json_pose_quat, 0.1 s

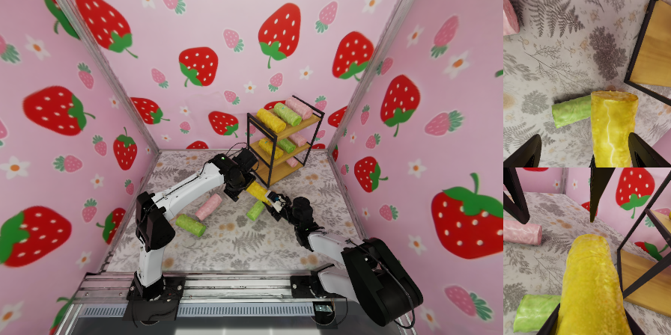R 312 -130 135, 71 64 -29, 70 -65 28, 41. L 343 -20 172, 27 -16 -95, 69 -66 31, 83. Camera -52 -56 799, 64 0 -77, -1 -100 0
{"right": {"position": [0.312, -0.130, 0.135], "rotation": [0.129, -0.700, -0.396, -0.580], "gripper": 0.041}, "left": {"position": [0.343, -0.020, 0.172], "rotation": [0.129, 0.906, 0.391, 0.093], "gripper": 0.083}}

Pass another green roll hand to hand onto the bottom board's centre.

{"right": {"position": [0.303, -0.193, 0.126], "rotation": [0.156, -0.707, -0.344, -0.598], "gripper": 0.016}, "left": {"position": [0.329, -0.025, 0.167], "rotation": [0.121, 0.955, 0.235, 0.131]}}
